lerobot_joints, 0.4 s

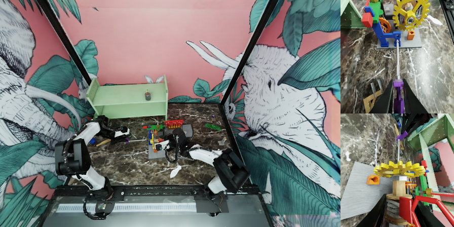R joints 38 87 40 15 -21 -66, 288 -3 119, 41 76 -50, 71 8 70, 48. L joints 9 97 66 -62 43 95, 301 233 111, 8 -69 -72, -99 -10 -2, 17. Camera -106 -46 891, 63 -2 -77, -1 -100 2
{"right_j1.pos": 37.9, "right_j2.pos": 86.7, "right_j3.pos": 39.9, "right_j4.pos": 15.3, "right_j5.pos": -20.8, "right_j6.pos": -66.2, "right_grip.pos": 51, "left_j1.pos": 8.8, "left_j2.pos": 96.7, "left_j3.pos": 66.4, "left_j4.pos": -61.8, "left_j5.pos": 43.5, "left_j6.pos": 95.2, "left_grip.pos": 19}

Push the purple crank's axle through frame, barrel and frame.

{"right_j1.pos": 37.9, "right_j2.pos": 86.7, "right_j3.pos": 39.9, "right_j4.pos": 15.3, "right_j5.pos": -20.8, "right_j6.pos": -66.2, "right_grip.pos": 5, "left_j1.pos": 8.5, "left_j2.pos": 97.7, "left_j3.pos": 66.6, "left_j4.pos": -61.2, "left_j5.pos": 44.2, "left_j6.pos": 94.1, "left_grip.pos": 0}
